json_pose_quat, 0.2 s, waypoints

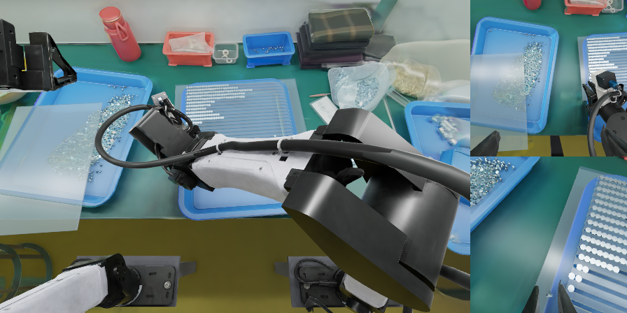R 323 144 50, 65 29 -70, 42 -91 1, 15. L 276 275 311, 49 0 -87, 1 -100 1, 92. Camera 50 1 552, 40 0 -91, 0 -100 0
{"right": {"position": [0.323, 0.144, 0.050], "rotation": [0.077, -0.901, -0.200, -0.377], "gripper": 0.015}, "left": {"position": [0.276, 0.275, 0.311], "rotation": [0.003, 0.967, 0.006, 0.254], "gripper": 0.092}}

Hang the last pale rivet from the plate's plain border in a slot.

{"right": {"gripper": 0.010}, "left": {"position": [0.276, 0.275, 0.312]}}
